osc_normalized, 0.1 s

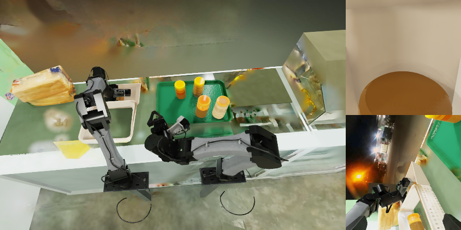R 203 53 218, 95 19 -24, -18 -28 -94, 89. L 472 310 32, 32 -14 -94, -95 0 -32, 59. Camera -175 2 897, 50 -1 -86, -6 -100 -2

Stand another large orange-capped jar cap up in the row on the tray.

[0.000, 0.000, 0.000, 0.000, 0.000, 0.000, -0.94, -0.008, -0.002, 0.007, -0.003, 0.007, 0.000, -0.05]
